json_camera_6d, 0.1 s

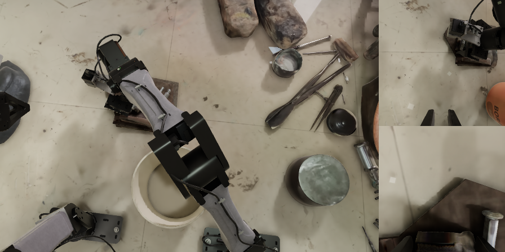R -206 -83 773, -37 13 92, 32 -91 26, 67. L -343 -38 516, 23 -15 96, 97 6 -23, 15. Camera 749, 0 -26 -97
{"right": {"position": [-0.206, -0.083, 0.773], "rotation": [-0.872, -0.387, -0.299, 0.316, -0.913, 0.258], "gripper": 0.067}, "left": {"position": [-0.343, -0.038, 0.516], "rotation": [0.025, -0.986, -0.165, 0.972, 0.063, -0.226], "gripper": 0.015}}

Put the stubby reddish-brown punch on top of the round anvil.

{"right": {"position": [-0.208, -0.083, 0.773], "rotation": [-0.869, -0.394, -0.299, 0.326, -0.911, 0.254], "gripper": 0.067}, "left": {"position": [-0.343, -0.038, 0.516], "rotation": [0.025, -0.986, -0.165, 0.972, 0.063, -0.226], "gripper": 0.014}}
